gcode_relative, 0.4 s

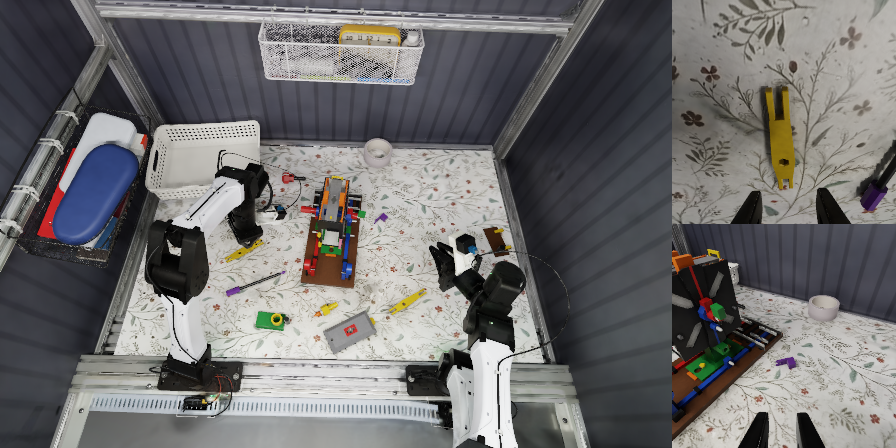R 270 -263 200, 84 48 -25, 49 -87 -1, 19. L 348 229 68, -11 14 -98, -87 -50 2, 34. Camera -100 -15 981, 48 -1 -88, 2 -100 2

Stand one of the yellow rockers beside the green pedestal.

T1 G91 G1 X0.0 Y0.0 Z0.0 A0.0 B0.0 C0.0 S17.4
T2 G91 G1 X0.0 Y-0.5 Z0.3 A-0.1 B0.1 C0.1 S34.1
